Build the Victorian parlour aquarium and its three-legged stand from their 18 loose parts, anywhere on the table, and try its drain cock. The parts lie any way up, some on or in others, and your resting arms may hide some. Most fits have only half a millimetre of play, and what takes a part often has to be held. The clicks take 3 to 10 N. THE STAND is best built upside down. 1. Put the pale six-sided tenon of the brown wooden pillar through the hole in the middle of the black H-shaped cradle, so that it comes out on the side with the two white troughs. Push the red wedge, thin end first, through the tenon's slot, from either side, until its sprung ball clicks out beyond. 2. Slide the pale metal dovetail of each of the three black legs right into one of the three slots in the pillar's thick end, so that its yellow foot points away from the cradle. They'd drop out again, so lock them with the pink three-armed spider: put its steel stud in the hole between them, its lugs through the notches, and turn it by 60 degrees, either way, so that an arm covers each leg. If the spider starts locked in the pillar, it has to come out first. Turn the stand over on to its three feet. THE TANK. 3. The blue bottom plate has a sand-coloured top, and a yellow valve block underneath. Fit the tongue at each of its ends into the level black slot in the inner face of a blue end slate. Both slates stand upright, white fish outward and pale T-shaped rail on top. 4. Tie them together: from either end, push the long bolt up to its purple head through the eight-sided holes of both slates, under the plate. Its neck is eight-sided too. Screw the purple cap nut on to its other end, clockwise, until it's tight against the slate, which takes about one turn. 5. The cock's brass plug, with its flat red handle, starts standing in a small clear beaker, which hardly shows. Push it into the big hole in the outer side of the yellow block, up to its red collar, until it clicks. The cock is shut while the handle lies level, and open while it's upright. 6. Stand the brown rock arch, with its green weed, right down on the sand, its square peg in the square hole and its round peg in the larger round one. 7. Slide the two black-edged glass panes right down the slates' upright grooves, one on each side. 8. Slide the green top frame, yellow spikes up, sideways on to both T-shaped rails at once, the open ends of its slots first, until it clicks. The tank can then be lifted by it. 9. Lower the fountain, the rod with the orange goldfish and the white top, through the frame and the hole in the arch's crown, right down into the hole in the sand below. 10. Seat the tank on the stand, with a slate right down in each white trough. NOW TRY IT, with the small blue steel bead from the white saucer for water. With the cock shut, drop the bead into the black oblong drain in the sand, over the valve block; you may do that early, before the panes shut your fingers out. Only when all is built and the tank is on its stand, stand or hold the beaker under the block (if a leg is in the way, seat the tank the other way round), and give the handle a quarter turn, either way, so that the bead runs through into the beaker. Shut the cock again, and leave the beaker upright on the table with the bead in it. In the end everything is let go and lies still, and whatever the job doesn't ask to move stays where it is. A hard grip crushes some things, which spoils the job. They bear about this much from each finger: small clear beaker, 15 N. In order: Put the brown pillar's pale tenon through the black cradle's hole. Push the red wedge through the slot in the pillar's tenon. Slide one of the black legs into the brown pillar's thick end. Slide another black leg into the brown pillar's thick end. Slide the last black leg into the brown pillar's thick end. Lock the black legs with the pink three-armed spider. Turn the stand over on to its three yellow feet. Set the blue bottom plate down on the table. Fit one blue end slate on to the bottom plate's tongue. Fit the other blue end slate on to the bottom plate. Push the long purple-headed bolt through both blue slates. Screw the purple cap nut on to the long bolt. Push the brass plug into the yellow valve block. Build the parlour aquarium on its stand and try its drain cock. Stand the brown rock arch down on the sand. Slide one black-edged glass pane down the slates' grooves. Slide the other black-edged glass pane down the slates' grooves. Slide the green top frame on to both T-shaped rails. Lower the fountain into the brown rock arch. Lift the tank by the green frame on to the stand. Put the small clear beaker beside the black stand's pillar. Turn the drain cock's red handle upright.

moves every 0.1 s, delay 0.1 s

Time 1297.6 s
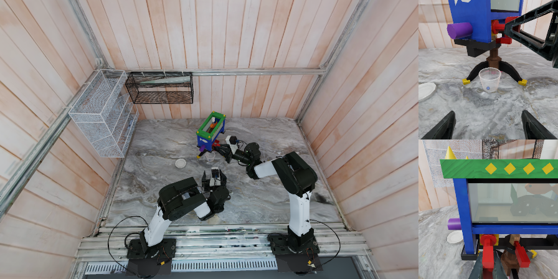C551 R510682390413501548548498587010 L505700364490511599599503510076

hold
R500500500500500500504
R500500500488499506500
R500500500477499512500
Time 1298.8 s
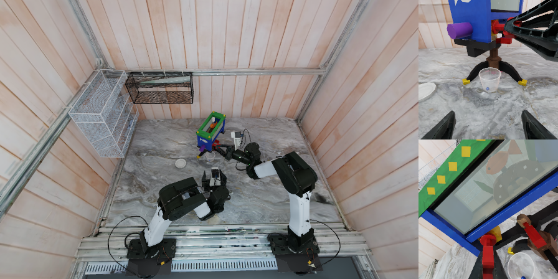C551 R510682390412502548534572560010 L505700364490511599599503510076

R500501500457499523500
R500500500457499523490
R500500500457499523490
R500500500457499523490
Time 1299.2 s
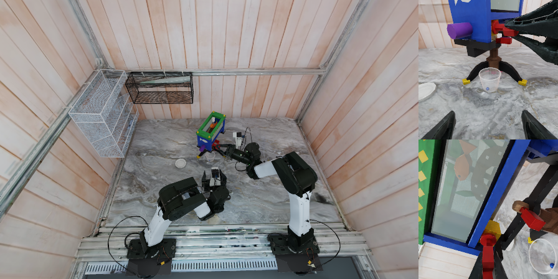C551 R510682390412502548518594530010 L505700364490511599599503510076

R500501500468499517490
R500500500480499510490
R500500500489500505490
R500501500494500503490
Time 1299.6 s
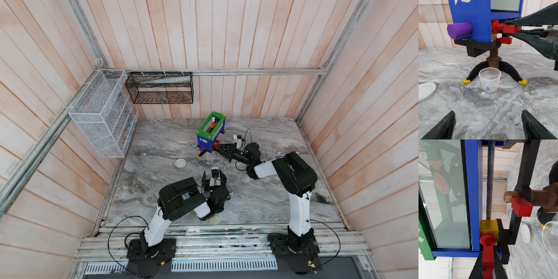C551 R510682390412502548503600502010 L505700364490511599599503510076

R500501500497500501490
hold
hold
hold
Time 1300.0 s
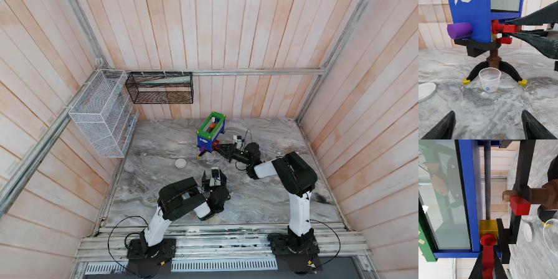C551 R510682390412501548501600499010 L505700364490511599599503510076

R500500500500500500526
R500500500502500499526
R500500500502500499521
hold
hold
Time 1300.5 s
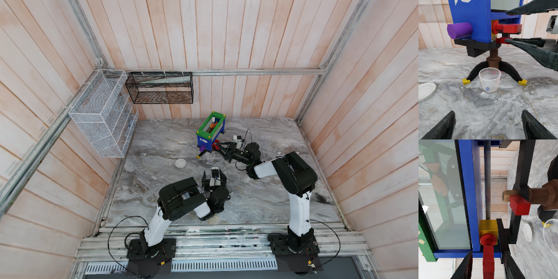C551 R510682390412502548501600499035 L505700364490511599599503510076

hold
R505501497
R511501494
R520500489
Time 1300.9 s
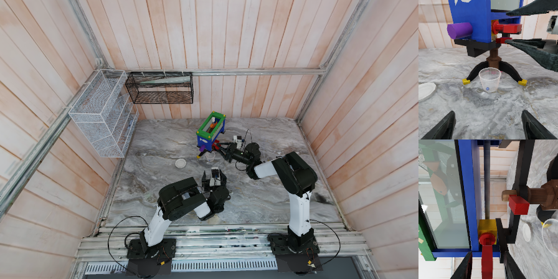C551 R511684389412503548503600499035 L505700364490511599599503510076

R528493486
R533487486503500501500
R531487486
R525485487504499501500
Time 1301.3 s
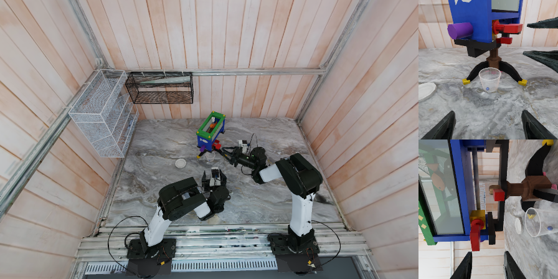C551 R520686385413506549504600496036 L505700364490511599599503510076

R514483491505498502500
R512483492505498502500
R511483493505498502500
R513485493505499502500
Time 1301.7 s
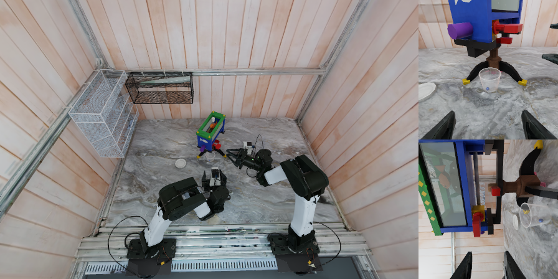C551 R524686382413505548504600496036 L505700364490511599599503510076

R512483494505499502500
R510484495505499502500
R510484495505499502500
R510485495504499502500
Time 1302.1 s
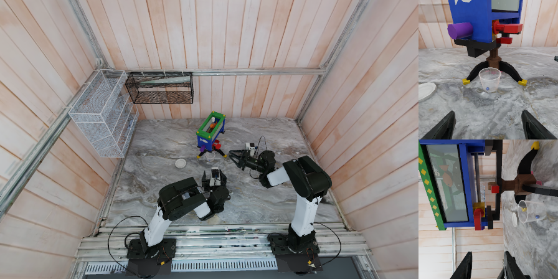C551 R527686381412505548504600497036 L505700364490511599599503510076

R509485496504499501500
R507485497504499501500
R504485498504499501500
R503488499503499501500
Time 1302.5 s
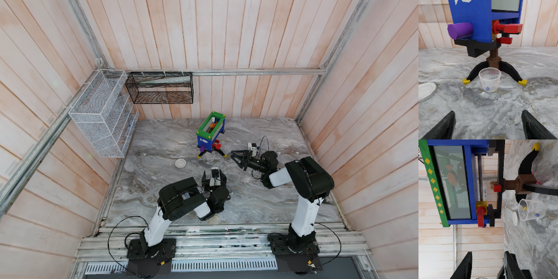C551 R529685380412504548503600498036 L505700364490511599599503510076

R503490499503500501500
R503490499503500501500
R503490500
R503489500503500501500
